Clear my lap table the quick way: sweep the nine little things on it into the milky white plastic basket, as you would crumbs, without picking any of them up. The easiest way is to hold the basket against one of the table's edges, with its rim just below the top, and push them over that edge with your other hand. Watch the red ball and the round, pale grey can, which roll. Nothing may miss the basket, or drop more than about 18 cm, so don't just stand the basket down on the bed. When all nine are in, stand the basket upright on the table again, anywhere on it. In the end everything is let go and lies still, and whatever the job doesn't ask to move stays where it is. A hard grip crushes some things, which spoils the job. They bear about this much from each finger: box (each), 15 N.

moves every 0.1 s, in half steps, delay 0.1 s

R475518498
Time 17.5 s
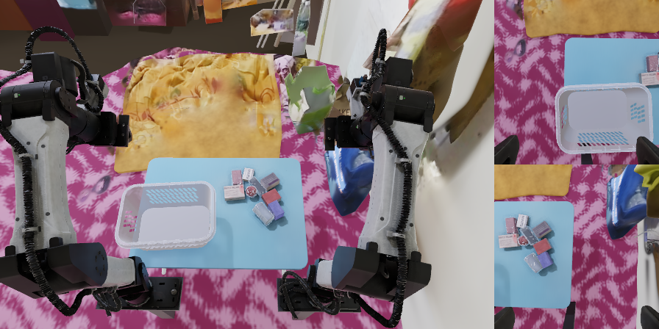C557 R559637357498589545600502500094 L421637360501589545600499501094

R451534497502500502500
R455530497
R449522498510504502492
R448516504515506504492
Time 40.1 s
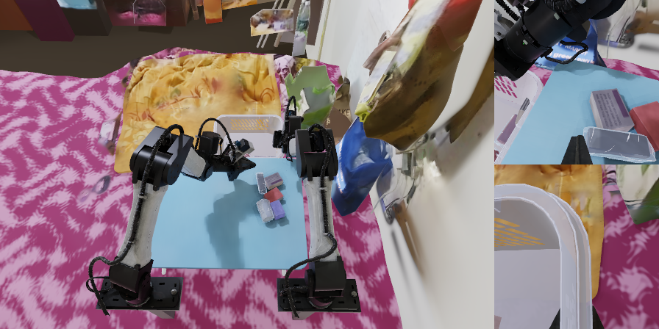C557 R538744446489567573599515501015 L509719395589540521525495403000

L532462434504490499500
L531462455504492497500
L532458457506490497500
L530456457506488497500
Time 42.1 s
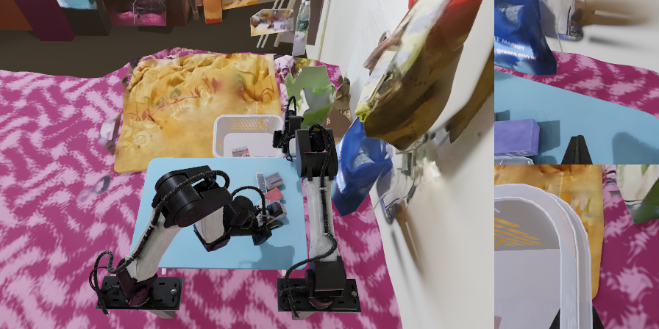C557 R538744446489567573599515501015 L529720340586545522525497403000

L529480451503482491500
L529510455503490491500
L519538481501492494500
L509558505499490496500
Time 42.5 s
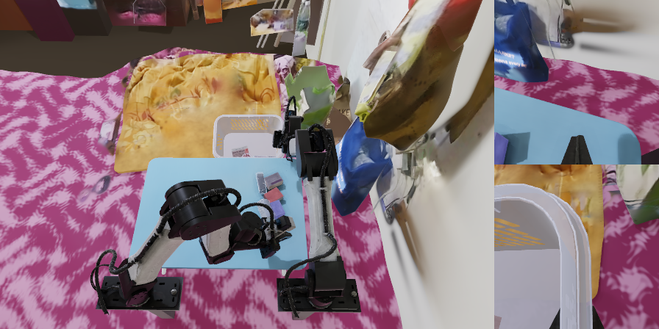C557 R538744446489567573599515501015 L534720330588543522525499403000

L512544514501492492500
L519518519502494488500
L518506522502496486500
L514502522502496488500
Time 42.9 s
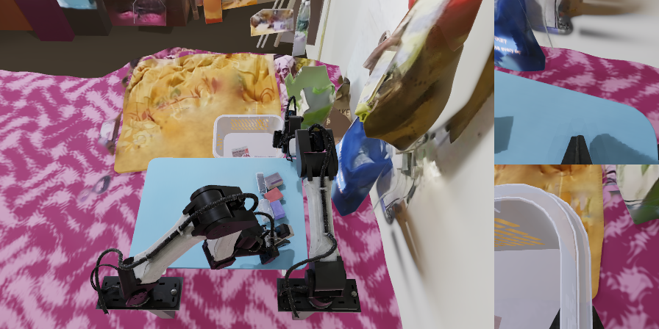C557 R538744446489567573599515501015 L535731331587544522525499403000

L509502519500496490500
L508504513501498492500
L510504511501500494500
L508506511
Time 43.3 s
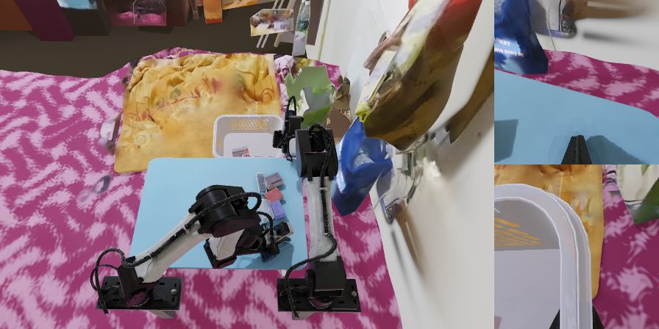C557 R538744446489567573599515501015 L536734333588541523526499403000

L506506511499500494500
L505504507
L505500505
L505494503
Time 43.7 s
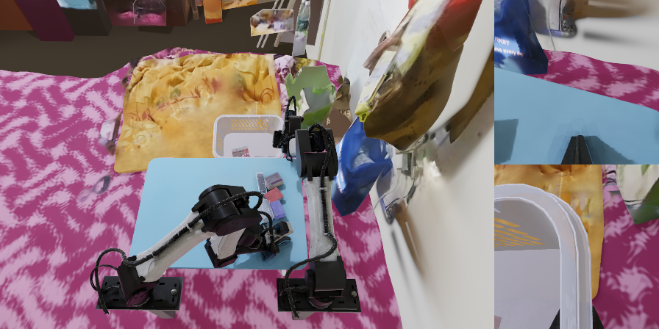C557 R538744446489567573599515501015 L536736334589540523525498403000

L504492501
L502494502
L503494504
L502496502
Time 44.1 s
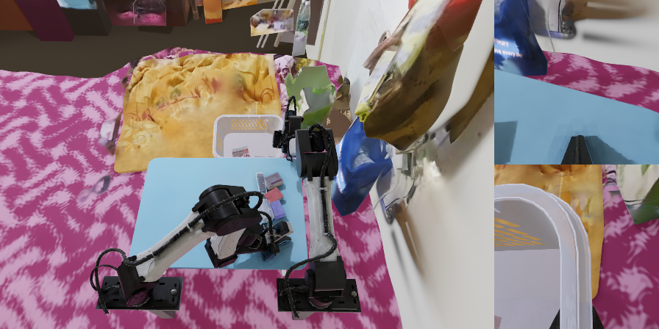C557 R538744446489567573599515501015 L536735334589540522525498403000

L502496502
hold
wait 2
R520500501 L510510511
R540500500 L517520520
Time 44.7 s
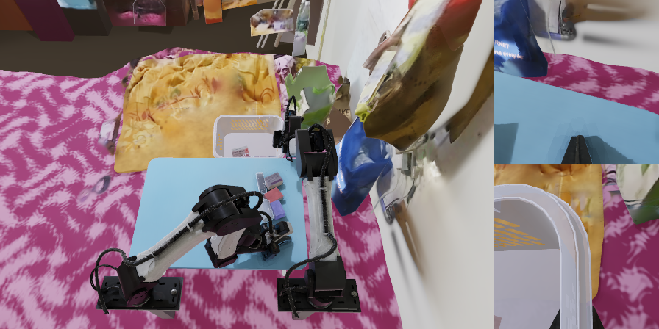C557 R538744446489567573599515501015 L537735334589539522525498403000

R553500500 L517524546500494500500
R569500499 L508528568498488502500
R557500499 L499524557497490505500
R548500497 L489526560493492509500
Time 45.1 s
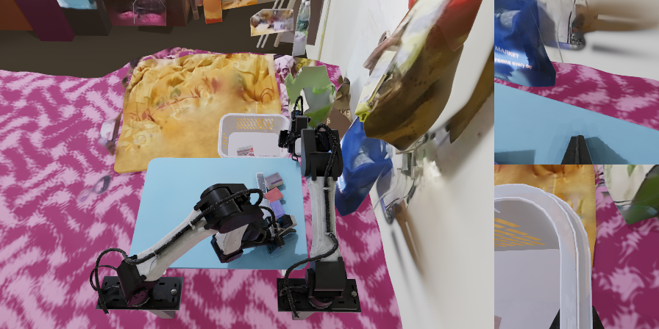C557 R545744446490567574599517499015 L541735343590533527529500404000

R538500496499494496490 L483530559492494511500
R528500496500492498490 L484532551492496511500
R512502496500490498490 L483530559492496511500
R508502497500492498490 L483532557492500513500
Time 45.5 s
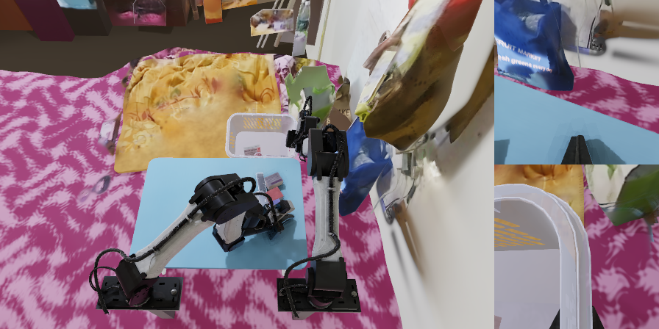C557 R551744446490567574599516498015 L540734355589532533535499406000

R504502497499494496490 L485534547492502513500
R500502498499494496490 L482532553494502513500
R500502498499494496490 L482534555494504513500
L487534545494506513500
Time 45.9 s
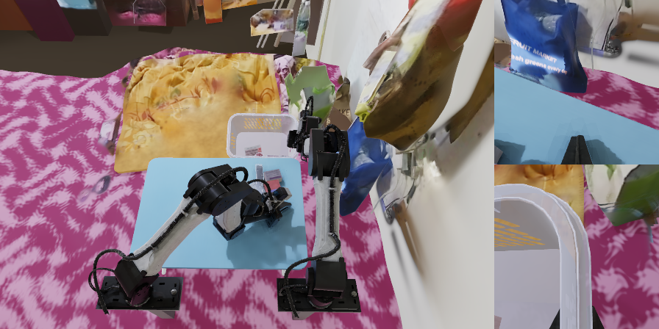C557 R552744446490567574599516499015 L539734366588532536538499408000

L482536551492506513500
L482538555492508513500
L484538543492508513500
L481538549492506513500
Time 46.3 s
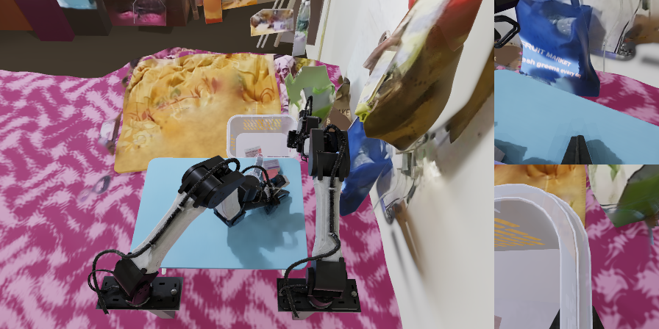C557 R551744446489566574599515502015 L538734378587532537539499408000

R504502497 L481538549490508514500
R504502497 L486538541490508512500
L483536549490508512500
L482540551490508512500
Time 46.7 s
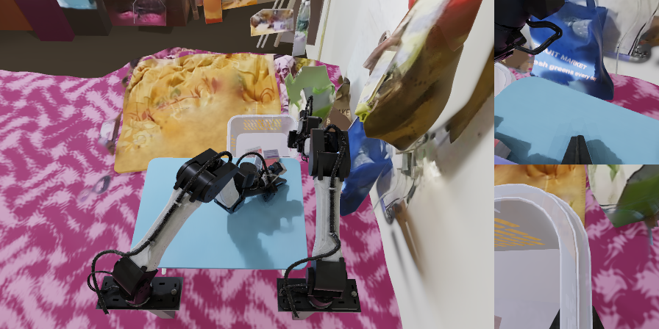C557 R552744446489566574599515502015 L536733389587532537539500408000

L486540541490508512500
L483540545490506512500
L483540549488508512500
L486538541490508512500
